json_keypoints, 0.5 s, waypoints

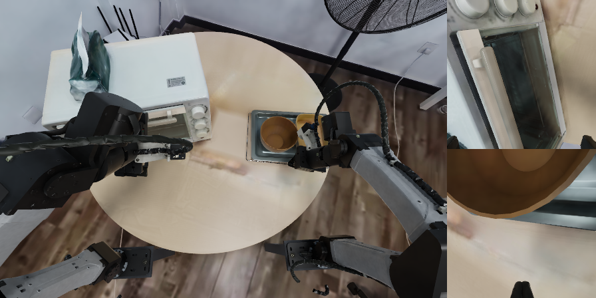R 269 -244 92, 17 39 -90, -6 -91 -41, 2. L 272 166 291, 60 -7 -80, -79 11 -61, 93. Camera 51 -4 722, 40 -3 -91, -4 -100 1
{"right": {"points": [248.6, -290.8, 199.9, 270.2, -233.5, 96.2, 268.8, -253.5, 87.1]}, "left": {"points": [199.8, 174.9, 386.8, 227.6, 172.4, 257.3, 316.4, 160.0, 325.6]}}

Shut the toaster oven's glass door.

{"right": {"points": [306.4, -115.1, 182.1, 302.5, -99.7, 62.6, 310.3, -120.6, 61.8]}, "left": {"points": [199.9, 174.8, 386.6, 227.6, 172.4, 257.0, 316.5, 160.0, 325.4]}}
